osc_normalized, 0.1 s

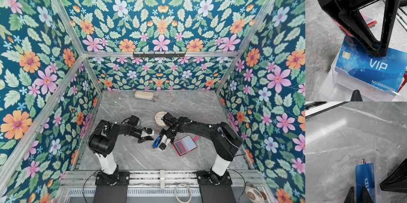R 192 14 81, -27 55 -79, 54 77 35, 12. L 230 71 51, -17 -86 -49, -98 18 2, 0. Camera -110 62 911, 62 0 -78, 0 -100 0

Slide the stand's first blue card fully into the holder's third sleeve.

[0.000, 0.000, 0.000, 0.000, 0.000, 0.000, 0.78, 0.000, -0.003, 0.003, 0.000, 0.000, 0.000, 1.00]
